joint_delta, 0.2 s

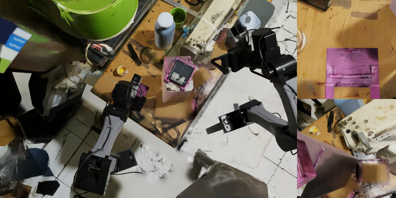R joints 4 58 78 -72 -24 6, 225 -221 308, 52 45 -72, 23 -89 -39, 92. L joints -34 76 38 -18 5 11, 258 124 74, 41 -37 -83, -72 -69 -4, 91. Camera -18 150 1301, 18 -7 -98, -33 -94 0

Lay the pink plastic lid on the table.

L515450532425518522501
